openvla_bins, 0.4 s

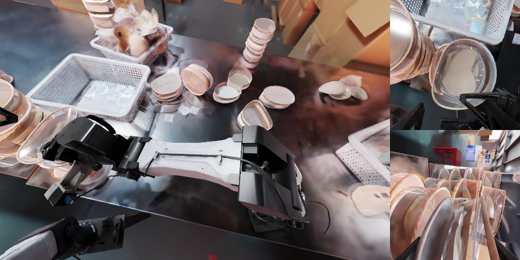R -353 63 341, -97 6 24, -24 -48 -84, 74. L -380 -18 229, -13 5 99, 99 -10 13, 74. Camera 530, 7 -48 -87

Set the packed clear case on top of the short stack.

128 129 129 128 128 128 187 128 128 128 128 128 128 198
